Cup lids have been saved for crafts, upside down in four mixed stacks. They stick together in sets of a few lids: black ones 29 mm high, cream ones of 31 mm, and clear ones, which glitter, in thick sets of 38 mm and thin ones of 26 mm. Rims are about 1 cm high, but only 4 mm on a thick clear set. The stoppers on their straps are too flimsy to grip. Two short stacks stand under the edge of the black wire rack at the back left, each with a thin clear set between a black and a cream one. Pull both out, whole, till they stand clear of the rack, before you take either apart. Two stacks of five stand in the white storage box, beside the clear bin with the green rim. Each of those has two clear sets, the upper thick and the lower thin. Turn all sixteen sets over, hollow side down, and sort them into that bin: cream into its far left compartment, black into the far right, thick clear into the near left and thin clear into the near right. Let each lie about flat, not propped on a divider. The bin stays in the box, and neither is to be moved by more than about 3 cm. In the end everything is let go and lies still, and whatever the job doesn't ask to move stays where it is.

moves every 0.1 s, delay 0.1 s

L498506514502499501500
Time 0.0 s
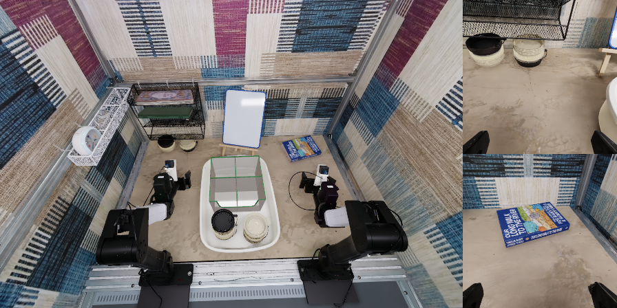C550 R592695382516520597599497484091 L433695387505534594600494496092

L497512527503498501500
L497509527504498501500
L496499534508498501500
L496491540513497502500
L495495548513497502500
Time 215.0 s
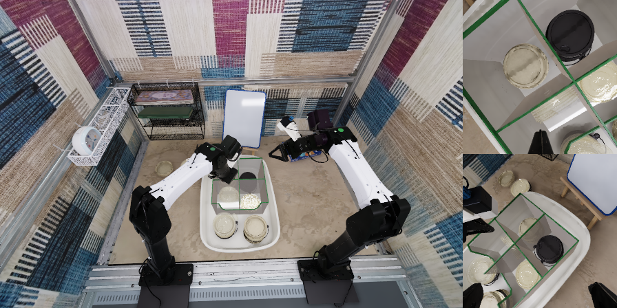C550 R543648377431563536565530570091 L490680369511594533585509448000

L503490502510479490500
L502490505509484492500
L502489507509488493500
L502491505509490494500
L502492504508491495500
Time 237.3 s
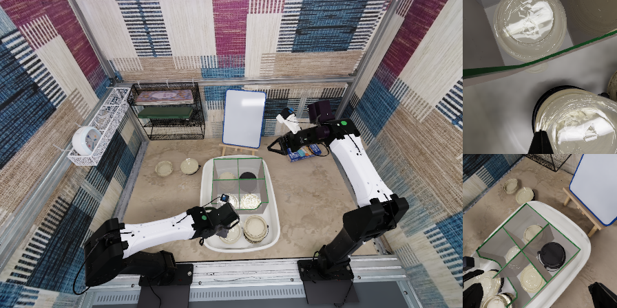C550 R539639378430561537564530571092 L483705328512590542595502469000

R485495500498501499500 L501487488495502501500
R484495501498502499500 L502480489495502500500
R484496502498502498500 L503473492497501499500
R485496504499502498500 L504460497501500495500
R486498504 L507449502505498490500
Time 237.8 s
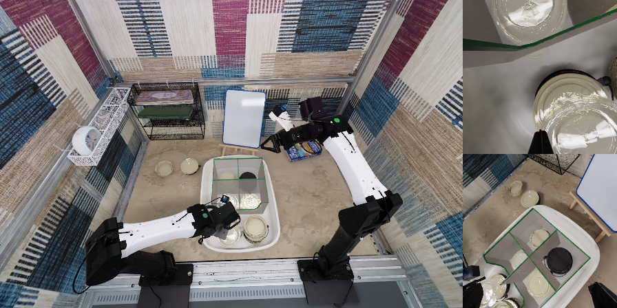C550 R533636379430561536563531571092 L482701325508594534594505466000

R490500502499502498500 L507450504507498489500
R490499503 L507446509510496485500
R489498504 L506445514512495484500
R489498504 L506445517513494483500
R486499504 L507443525516493479500
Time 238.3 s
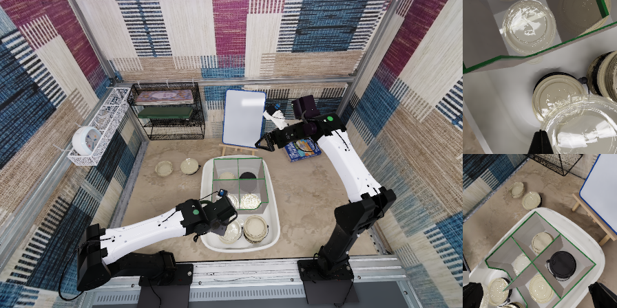C550 R528637379430563535563531571092 L483688326517590540594497467000

R485499505 L505443533519492477500
R483499506 L506446541521491474500
R482499507 L509446547524492473500
R482499509502502500500 L510452551524493473500
R482499510503502500500 L511456552524494473500
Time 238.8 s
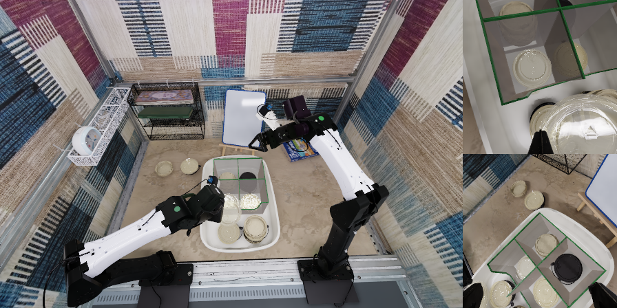C550 R522638380431564533563532570092 L482678338529577556595481477000

R488498509503503500500 L513460539520497477500
R488497509503503500500 L515457540521499476500
R488497509503502500500 L515453544523499475500
R488497509503502500500 L512456540521498477500
R488500509503502500500 L513454543522498477500
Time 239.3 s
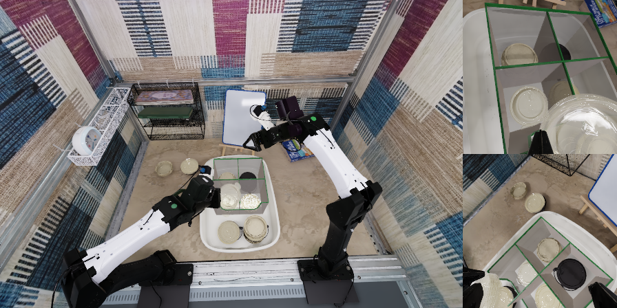C550 R517639382431564534564532570092 L481676352537563568593467481000

R488500508503502500500 L515454546523498477500
R489499507504501500500 L512457545522498478500
R489501508503501500500 L510456547523498478500
R490502508503501500500 L511451548525498477500
R490503508502502499500 L510449547525498477500
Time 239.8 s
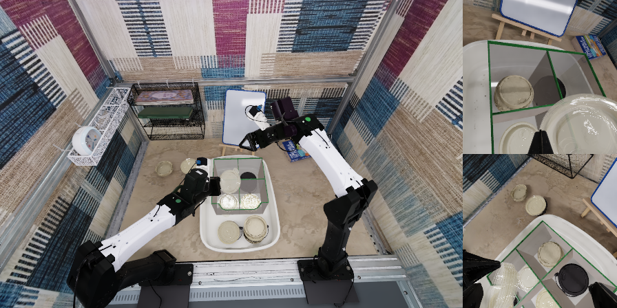C550 R514641383431564534564532570092 L483676367541548577587455481000

R491503508503502499500 L510449548525497477500
R491503507 L508447549525497477500
R491502508503501500500 L507446549526497477500
R491504507 L506445549526497477500
R491506507 L506441545526497477500
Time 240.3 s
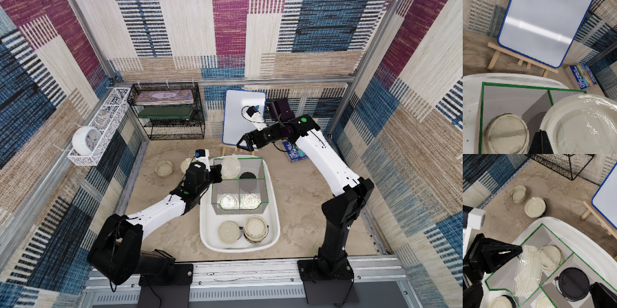C550 R512641384431563535564531570092 L484678383543534584582446480000

R492506506 L506437541526498478500
R493506506 L505433531524498481500
R492507506 L504434520522499484500
R490509507 L504439510519500487500
R489511507 L503446507517500490500
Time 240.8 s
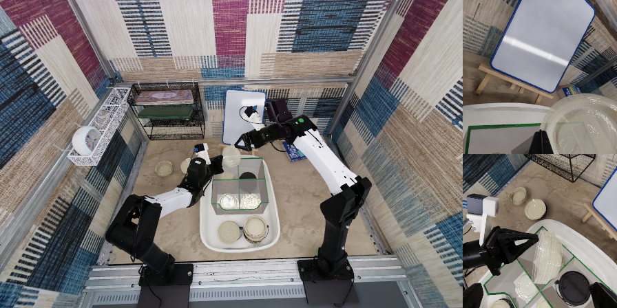C550 R510643385430563535564531570092 L485675395543518588575438476000

R489511508 L502452506514500491500
R489511508 L502455505513500492500
R489510508 L502456505513500492500
R491508507 L501459504512500493500
R492508506 L501469502509500495500
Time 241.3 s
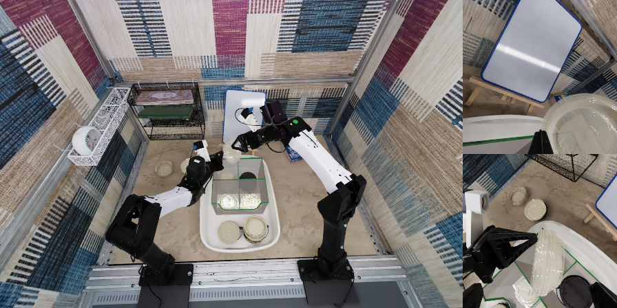C550 R507646387431563535564531570092 L486668396544510589572436472000

R492508507 L500480500506500497500
R492508506 L499488499504500498500
R491508506 L499492498
R491509506 L499495498
R493507505 L499498498
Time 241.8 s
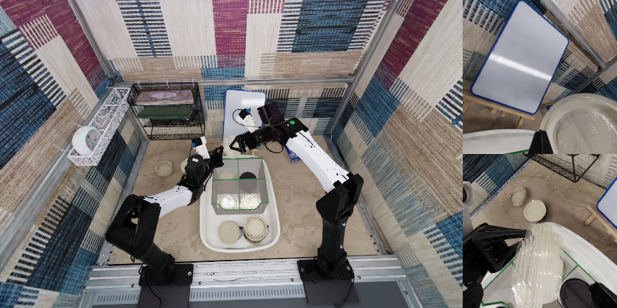C550 R505647387431563535564531570092 L486663397544504590570436468000

R494506504
R496505504 L500503499
R496504504 L500504500
R496504503 L500504500
R496504503 L500504500
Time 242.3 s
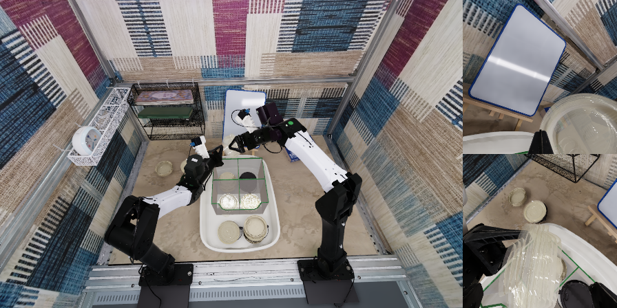C550 R505648388431563535564531570092 L486662397544502590570436468000

R497504503 L500504500
R499503502 L500504500
R500501502 L500504500
L500504500
L500504500
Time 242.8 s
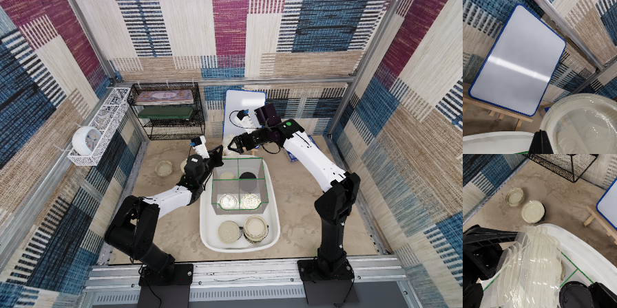C550 R504649389432563536565530570092 L486662397544502590570436468000

L500504500
R500498499 L500504500
R500497499 L500503500
R500498499 L500503500
R500498499 L500503500
R500498499 L500502500
R500498500
